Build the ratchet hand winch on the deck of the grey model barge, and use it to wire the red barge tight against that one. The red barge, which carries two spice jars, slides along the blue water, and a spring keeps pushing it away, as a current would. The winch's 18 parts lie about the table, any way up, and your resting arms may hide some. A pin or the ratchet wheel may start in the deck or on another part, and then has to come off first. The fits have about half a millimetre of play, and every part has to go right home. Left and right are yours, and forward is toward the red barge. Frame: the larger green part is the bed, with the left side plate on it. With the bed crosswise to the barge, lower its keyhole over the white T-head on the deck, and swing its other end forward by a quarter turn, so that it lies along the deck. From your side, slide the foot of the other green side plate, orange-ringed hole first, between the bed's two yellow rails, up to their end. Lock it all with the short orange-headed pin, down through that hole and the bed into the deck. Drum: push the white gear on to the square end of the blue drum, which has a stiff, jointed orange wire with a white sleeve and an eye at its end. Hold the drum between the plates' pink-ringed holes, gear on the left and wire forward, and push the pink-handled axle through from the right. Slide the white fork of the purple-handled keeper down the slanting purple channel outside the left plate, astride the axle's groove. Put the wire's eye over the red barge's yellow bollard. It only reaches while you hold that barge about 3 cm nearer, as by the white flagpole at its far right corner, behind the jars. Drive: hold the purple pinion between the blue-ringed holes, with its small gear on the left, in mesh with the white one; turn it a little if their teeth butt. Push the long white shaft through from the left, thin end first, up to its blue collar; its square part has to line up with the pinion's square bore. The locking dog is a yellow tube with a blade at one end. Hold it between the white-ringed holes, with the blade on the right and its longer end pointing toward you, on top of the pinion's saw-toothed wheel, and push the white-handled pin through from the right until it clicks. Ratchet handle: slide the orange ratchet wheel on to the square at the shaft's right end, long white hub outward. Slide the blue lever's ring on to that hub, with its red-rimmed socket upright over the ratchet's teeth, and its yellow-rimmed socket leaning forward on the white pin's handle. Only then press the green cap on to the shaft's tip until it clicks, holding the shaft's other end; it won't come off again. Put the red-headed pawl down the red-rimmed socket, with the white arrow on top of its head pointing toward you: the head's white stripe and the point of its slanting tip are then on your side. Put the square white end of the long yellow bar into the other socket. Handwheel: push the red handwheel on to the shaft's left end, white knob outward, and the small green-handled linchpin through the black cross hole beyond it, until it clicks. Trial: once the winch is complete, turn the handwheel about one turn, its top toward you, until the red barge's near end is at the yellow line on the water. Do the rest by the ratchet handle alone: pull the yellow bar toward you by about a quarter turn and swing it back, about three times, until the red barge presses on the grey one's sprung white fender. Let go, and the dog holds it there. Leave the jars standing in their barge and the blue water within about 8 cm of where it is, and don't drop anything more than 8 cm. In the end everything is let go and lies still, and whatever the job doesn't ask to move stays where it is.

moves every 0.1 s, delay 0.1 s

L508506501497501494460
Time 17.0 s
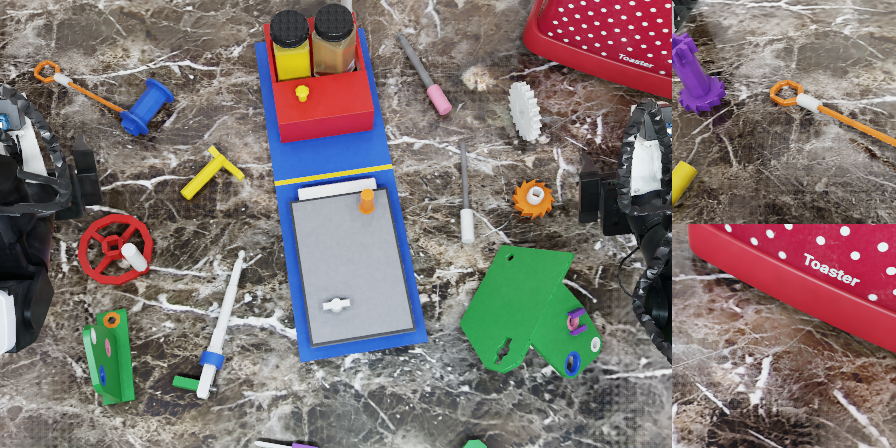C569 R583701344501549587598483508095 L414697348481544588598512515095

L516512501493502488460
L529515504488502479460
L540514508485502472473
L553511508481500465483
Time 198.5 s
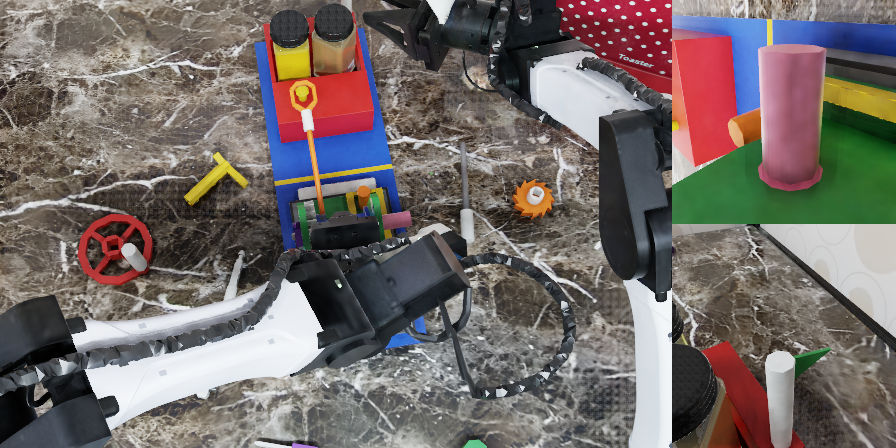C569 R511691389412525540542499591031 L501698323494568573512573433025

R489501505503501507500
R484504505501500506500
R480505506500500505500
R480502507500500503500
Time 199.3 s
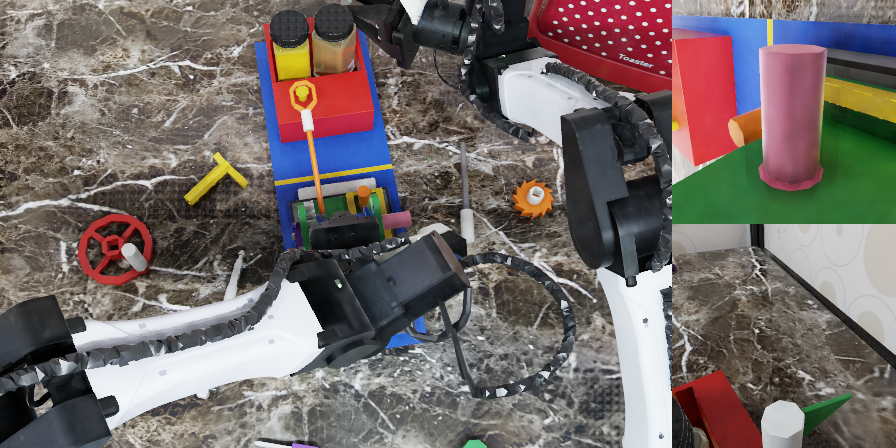C569 R503693393410517539540498592026 L501698323494568573512573433025

R497502503498503500500
R499504502497503500500
R499504502498503500500
R499503502498502500500
R499503502498502500500
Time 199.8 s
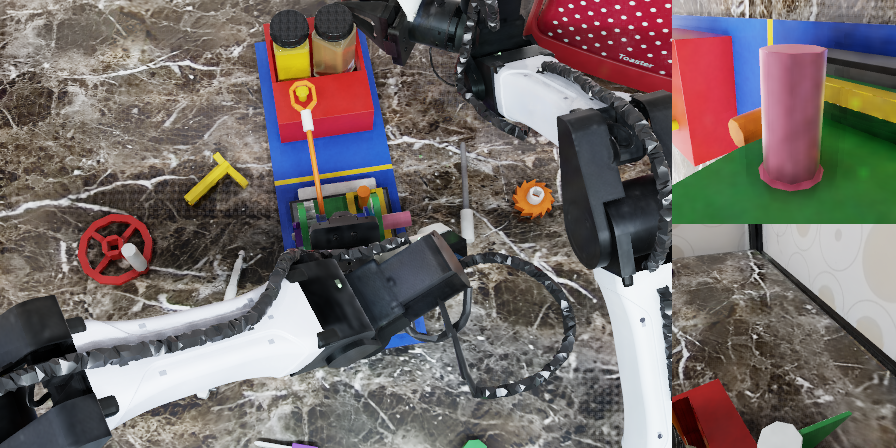C569 R502693393410517540540498592026 L501697323494568573512573433025

R498503501
R498501501
R499500500
hold
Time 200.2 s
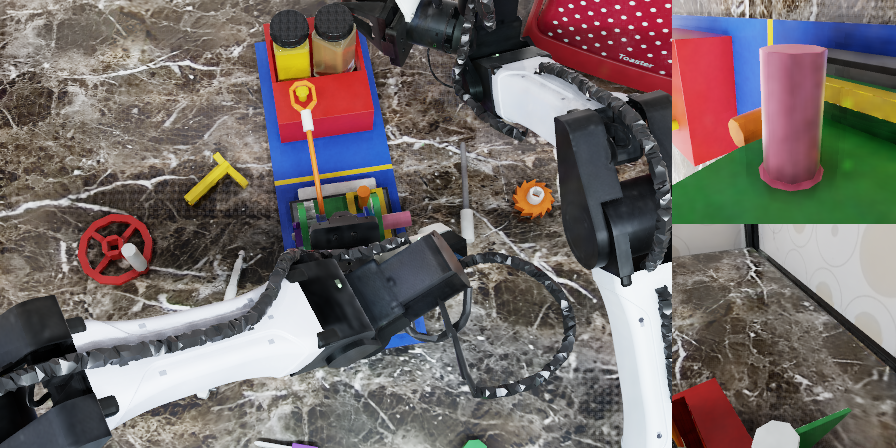C569 R502694393410517541541499591026 L501697323494568573512573433025

hold
hold
R501500500500500500473
R501500500500500500473
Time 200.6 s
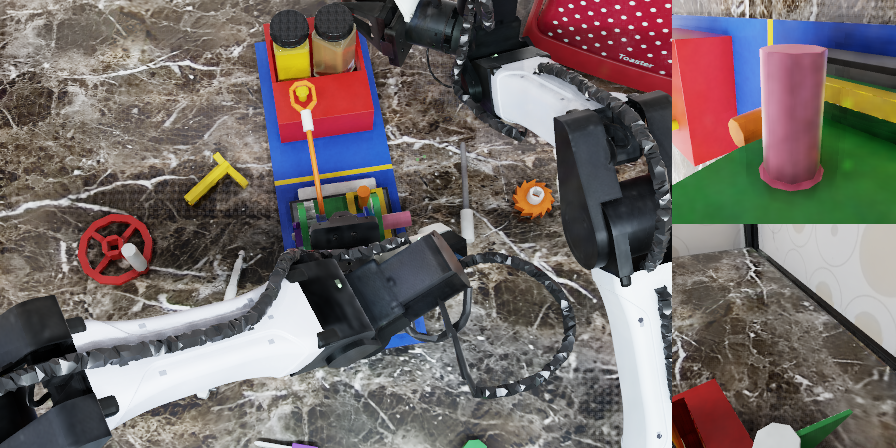C569 R502694393411517541542499591019 L501697323494568573512573433025

R501500500500500500488
R501500500500500500488
R501500500500500500488
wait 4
R501499497
R501498494501500500490
R502499489
R503498485
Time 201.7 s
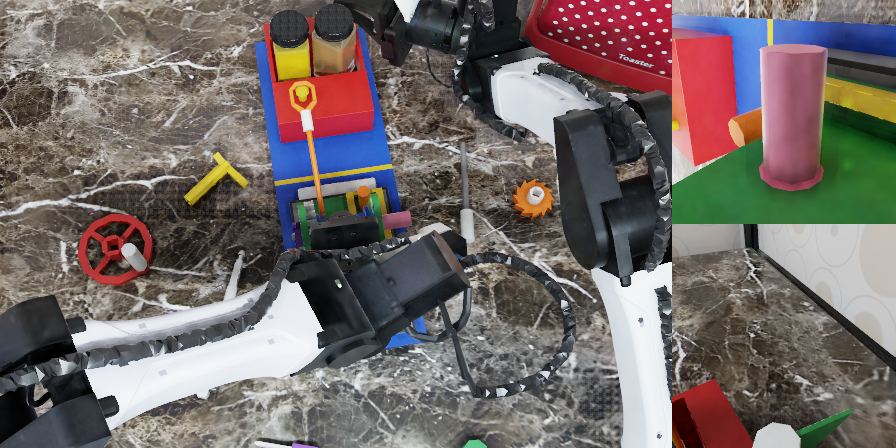C569 R502694393411517541542499591013 L501697323494568573513573433025

R504499482
R504499481
R503500482
R503501483499500499490
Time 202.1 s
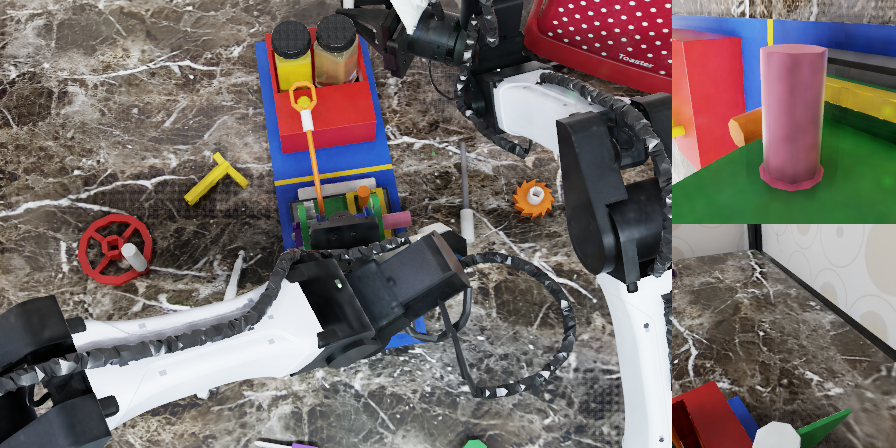C569 R502694389411516542542499591013 L501697323494568573513573433025

R503501487
R502501490
R502501493
R502501493
